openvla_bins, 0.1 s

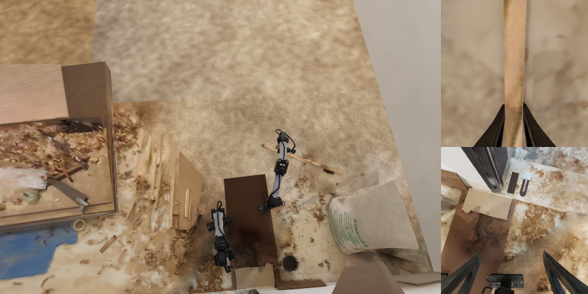R 36 786 1973, 17 73 67, -94 31 -10, 92. L 557 48 2555, 27 44 85, -36 87 -34, 24. Camera 2440, 0 -33 -94

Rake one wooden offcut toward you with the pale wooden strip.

128 128 128 128 128 128 255 127 129 127 127 129 132 0
